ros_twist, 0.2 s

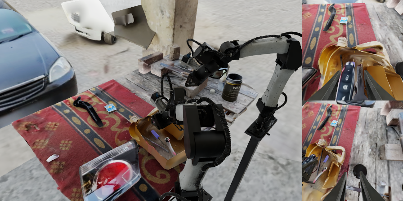R 323 -75 228, 61 15 -78, 21 -98 -3, 29. L 320 138 125, 73 -6 -68, -7 -100 2, 53. Camera -166 640 758, 58 -55 -60, -69 -73 0

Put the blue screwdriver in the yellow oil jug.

right_twist: {linear: {x: -0.014, y: -0.106, z: 0.017}, angular: {x: 0.02, y: 0.13, z: 0.11}}
right_gripper: {position: 0.030}
left_twist: {linear: {x: 0.048, y: -0.011, z: -0.108}, angular: {x: -0.06, y: -0.04, z: -0.04}}
left_gripper: {position: 0.047}
